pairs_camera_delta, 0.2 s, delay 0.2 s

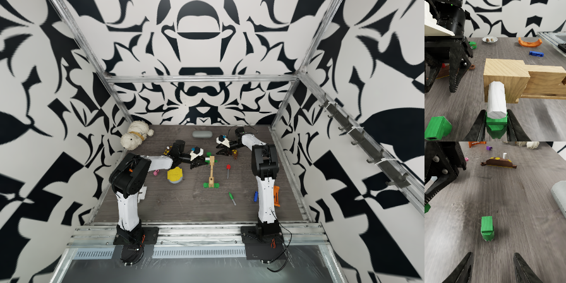R 39 58 902, -88 30 38, 1 -77 63, 46. L -38 122 812, 96 19 19, -2 77 -63, 21. Camera 801, 1 -63 -78

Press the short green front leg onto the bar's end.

R: position x=-18 y=+12 z=+6 rotation rx=+0.2 ry=-2.1 rz=-2.1 grip=+1 | L: position x=+0 y=+0 z=+0 rotation rx=+0.1 ry=+0.0 rz=+0.0 grip=-21
